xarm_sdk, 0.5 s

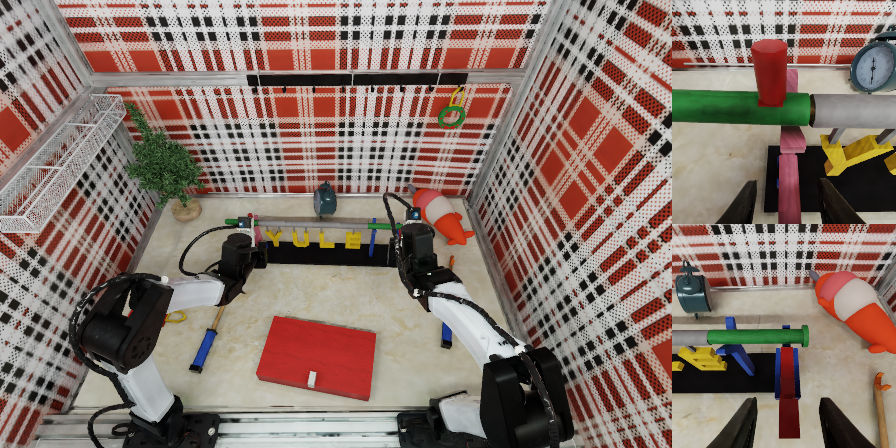R 398 -246 190, 85 -3 -53, -4 -100 -1, 44. L 462 171 101, 89 -5 -46, -5 -100 1, 45. Camera -124 -61 882, 65 -1 -76, -1 -100 0
right.set_servo_cartesian([397.5, -245.9, 189.6, -178.8, -57.7, -3.3])
right.set_gripper_position(432)
left.set_servo_cartesian([462.3, 171.5, 101.5, 178.9, -62.8, -1.7])
left.set_gripper_position(438)

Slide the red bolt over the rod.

right.set_servo_cartesian([397.8, -246.4, 188.2, -179.3, -57.7, -2.6])
right.set_gripper_position(40)
left.set_servo_cartesian([462.7, 170.8, 101.8, 179.0, -62.8, -2.4])
left.set_gripper_position(182)
